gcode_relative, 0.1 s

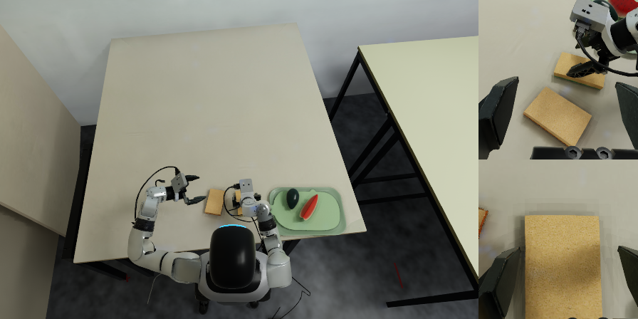R 335 -33 37, 60 9 -79, 16 -99 1, 81. L 299 139 189, 39 -86 -34, -91 -42 2, 81. Camera -132 -14 1154, 50 1 -87, 4 -100 1

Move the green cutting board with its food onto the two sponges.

T1 G91 G1 X-11.0 Y-20.4 Z14.7 A-2.3 B-3.8 C5.2 S41.2
T2 G91 G1 X-0.2 Y-9.9 Z-5.3 A1.6 B0.6 C-0.6 S66.0
